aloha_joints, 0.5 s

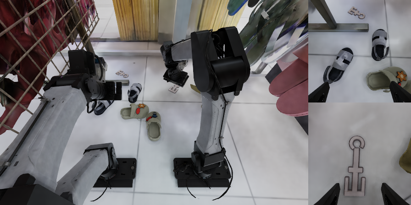R joints 15 111 76 -39 20 46, 414 -121 50, 33 -26 -91, -56 -82 3, 64. L joints 7 50 40 -40 5 5, 258 189 153, 64 0 -77, 0 -100 0, 95. Camera -113 -1 561, 61 1 -79, 0 -100 -1
[0.129, 0.881, 0.699, -0.703, 0.080, 0.092, 1.00, 0.256, 1.945, 1.325, -0.680, 0.343, 0.796, 0.68]

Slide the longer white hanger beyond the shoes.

[0.133, 0.871, 0.699, -0.692, 0.091, 0.099, 1.00, 0.262, 1.954, 1.355, -0.680, 0.381, 0.851, 0.68]
